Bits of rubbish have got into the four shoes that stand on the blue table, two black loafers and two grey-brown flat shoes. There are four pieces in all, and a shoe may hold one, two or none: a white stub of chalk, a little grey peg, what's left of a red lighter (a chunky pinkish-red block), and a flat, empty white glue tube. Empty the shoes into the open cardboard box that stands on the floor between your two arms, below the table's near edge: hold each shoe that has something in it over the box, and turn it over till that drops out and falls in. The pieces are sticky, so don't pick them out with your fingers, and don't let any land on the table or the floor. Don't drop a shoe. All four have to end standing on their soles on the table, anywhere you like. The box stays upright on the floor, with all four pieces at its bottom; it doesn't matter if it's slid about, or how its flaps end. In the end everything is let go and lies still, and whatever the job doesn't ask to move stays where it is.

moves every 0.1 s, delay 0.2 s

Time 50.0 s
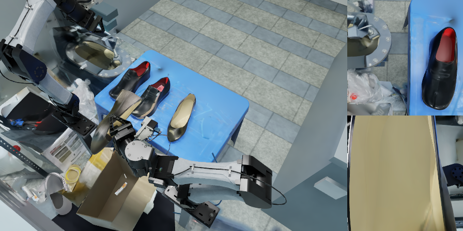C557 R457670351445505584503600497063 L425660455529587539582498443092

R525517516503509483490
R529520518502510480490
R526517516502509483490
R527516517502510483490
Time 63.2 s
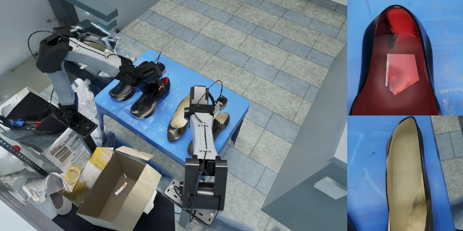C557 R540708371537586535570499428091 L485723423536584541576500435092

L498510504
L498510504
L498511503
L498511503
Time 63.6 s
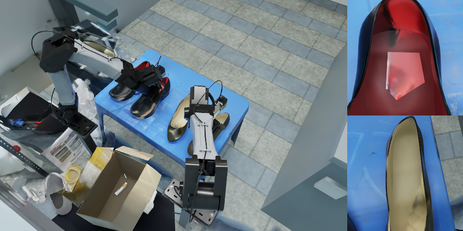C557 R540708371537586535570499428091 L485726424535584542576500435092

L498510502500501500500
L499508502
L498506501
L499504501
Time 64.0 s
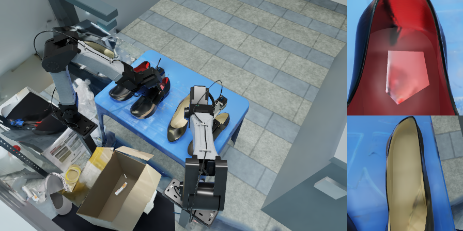C557 R540708371537586535570499428091 L485729424536583543576500435092

L499502501
L499502501
L499502501
L499502501
L499502501
L499502501
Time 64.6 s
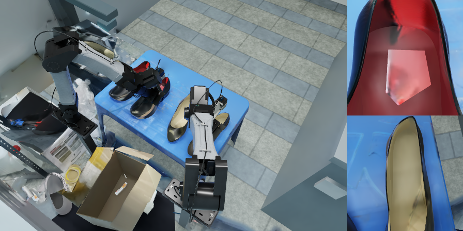C557 R540708371537586535570499428091 L484729424536583543576501435092

L499502501
hold
hold
hold
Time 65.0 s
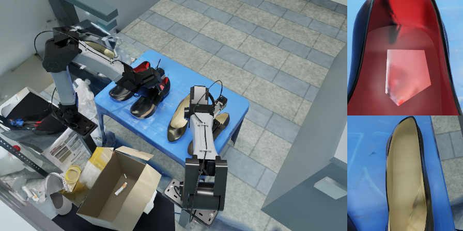C557 R540708371537586535570499428091 L484729424536583542575500434092

hold
L499500501500500501460
L499500501500500501460
L500501499500500500460
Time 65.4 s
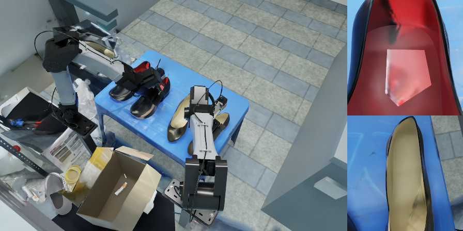C557 R540708371537586535570499428091 L484729425536583542576500435084

L500500499500500500460
L500500499500500500460
hold
hold
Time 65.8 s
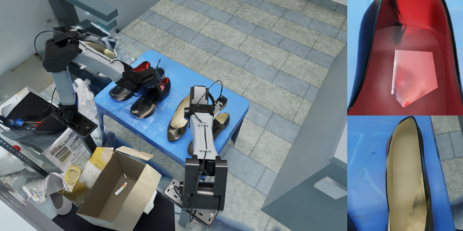C557 R540708371537586535570499428091 L484729425536583542576501435083

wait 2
L500488497498499502490
L500477496495498504490
L503456489491495505490
L509438483487492503490
L518429472484488498490
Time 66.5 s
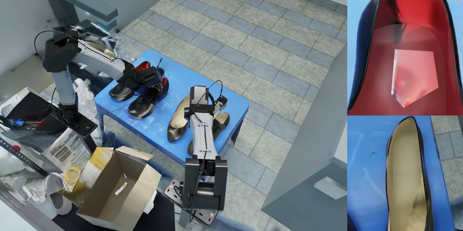C557 R540708371537586535570499428091 L477726422519591536576510436083

L528425464484485493490
L526439457485486491490
L519455455486487491490
L513464455487488492490
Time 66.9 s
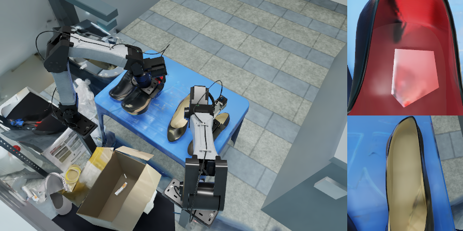C557 R540708371537586535570499428091 L478710413508597524582507443083

L511469466491490492490
L511470465491491491490
L508471462491492491490
L505470455490492492490
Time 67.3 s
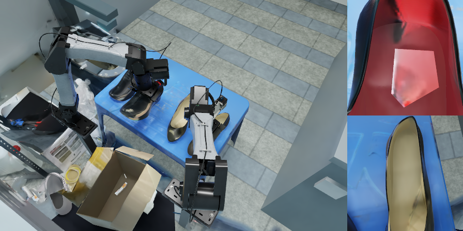C557 R540708371537586535570499428091 L478706402506599515586503450083

L506471462491493491490
L505471462491494490490
L501470460491494490490
L497469454490494490490
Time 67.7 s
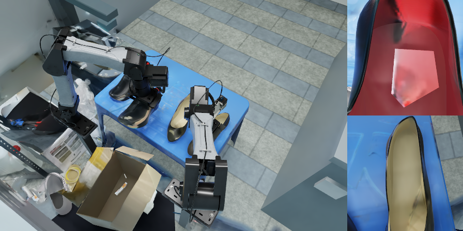C557 R540708371537586535570499428091 L476705391503600508589501454083

L498468461490495490490
L495469462490495490490
L491472460489495490490
L487473454488496491490
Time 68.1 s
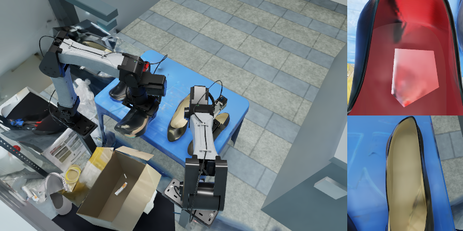C557 R540708371537586535570499428091 L474703379504600503590498456083

L487476462489496492490
L487479463489496493490
L484481461488497493490
L480481455487498493490
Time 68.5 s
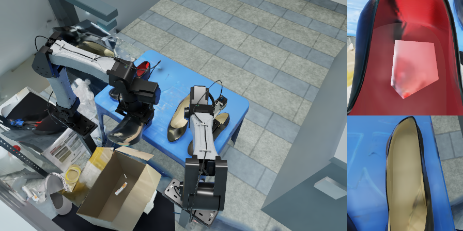C557 R540708371537586535570499428091 L470702369506600497590494458083

L484480462488498494490
L483480463487498494490
L482482462486498494490
L476482457485499495490
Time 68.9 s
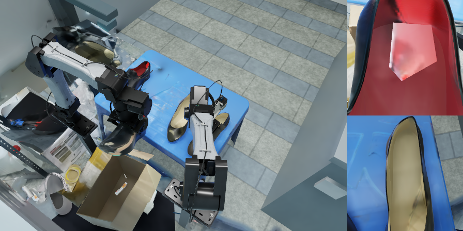C557 R540708371537586535570499428091 L464702358507599490590490457083

L480481464486499495490
L479481464485499496490
L477482463484499496490
L472483458483500497490
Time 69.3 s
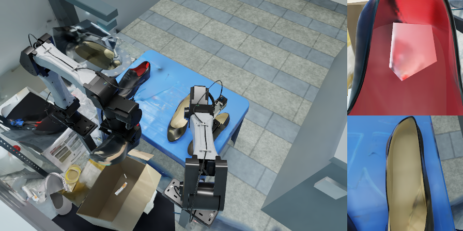C557 R540708371537586535570499428091 L457703348508598483589485457083

L477482465485500498490
L476482466484500498490
L475483464483501498490
L469483461482502499490
